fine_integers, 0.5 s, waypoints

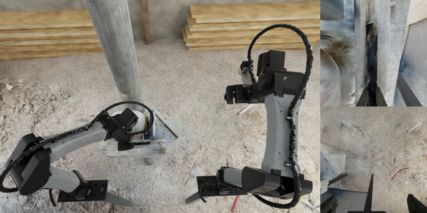R 270 -349 1538, 46 2 -89, 0 -100 -1, 93. L 189 92 1294, 4 -22 -97, -100 -6 -3, 12. Camera -100 -45 2079, 53 0 -85, -3 -100 -2
26975,-34897,153810,-30386,-19,-7354,9320,18857,9210,129365,21770,-20590,2748,1157

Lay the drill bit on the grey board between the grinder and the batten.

26973,-34896,153813,-30385,-19,-7355,9320,17467,5072,132830,22460,-20775,2838,0
